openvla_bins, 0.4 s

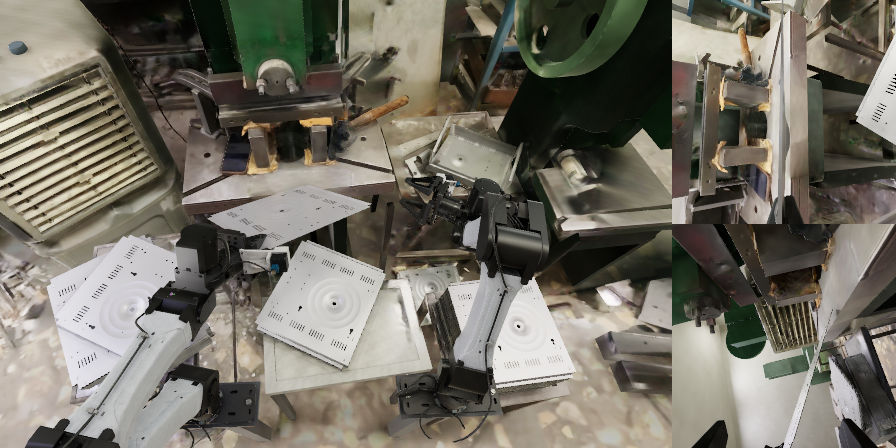R 180 -81 959, -87 -39 30, -8 72 69, 66. L -157 30 801, 44 -40 80, 8 91 41, 2. Camera 880, 1 -54 -84

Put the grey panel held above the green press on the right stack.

128 128 128 128 128 129 175 121 115 160 145 166 172 0
